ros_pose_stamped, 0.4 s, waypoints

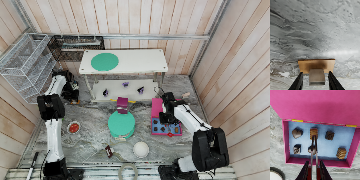R 270 -265 87, 16 0 -99, 2 -100 0, 20. L 483 370 24, -7 -1 -100, -8 -100 2, 43. Camera -118 -57 882, 63 -2 -78, -2 -100 1
right_pose: {position: {x: 0.2704, y: -0.2651, z: 0.0869}, orientation: {x: 0.997, y: 0.012, z: 0.082, w: 0.001}}
right_gripper: {position: 0.0195}
left_pose: {position: {x: 0.4826, y: 0.3697, z: 0.0245}, orientation: {x: 0.999, y: -0.040, z: -0.035, w: 0.007}}
left_gripper: {position: 0.0431}

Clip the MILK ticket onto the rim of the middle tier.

right_pose: {position: {x: 0.2706, y: -0.2651, z: 0.0868}, orientation: {x: 0.997, y: 0.012, z: 0.082, w: 0.001}}
right_gripper: {position: 0.0131}
left_pose: {position: {x: 0.4808, y: 0.3700, z: 0.0216}, orientation: {x: 0.998, y: -0.042, z: -0.041, w: 0.001}}
left_gripper: {position: 0.0289}
